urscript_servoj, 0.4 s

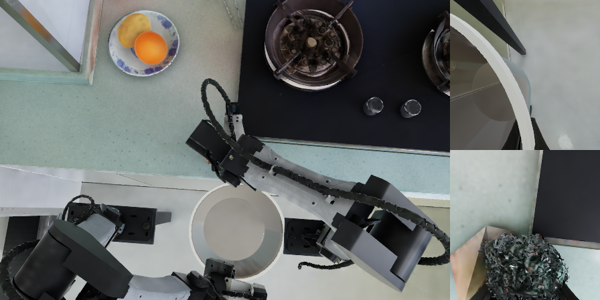R joints 59 95 52 -37 13 52, 190 -19 25, 29 3 -96, 11 -99 0, 53. L joints -118 100 38 -10 -16 -18, -104 -34 -38, 10 -39 -91, -98 10 -15, 12. Camera 49 -9 816, 18 1 -98, 7 -100 0
servoj([1.0307, 1.6497, 0.9087, -0.6520, 0.2341, 0.9015]) # right
rq_move(109) # right
servoj([-2.0578, 1.7492, 0.6652, -0.1696, -0.2792, -0.3138]) # left
rq_move(223) # left

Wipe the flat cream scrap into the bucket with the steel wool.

servoj([0.9636, 1.5074, 0.8260, -0.6490, 0.1706, 0.5916]) # right
rq_move(122) # right
rq_move(255) # left
